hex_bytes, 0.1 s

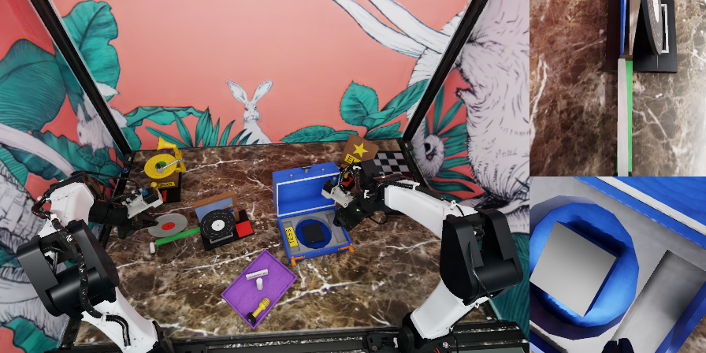R 213 752 427, -37 92 12, 72 20 66, 0. L -325 693 396, 57 79 24, 39 0 -92, 5. Camera 827, -1 78 63, 100 1 0

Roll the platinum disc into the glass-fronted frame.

800800800800800800FFF7F17E3812800800800FFF
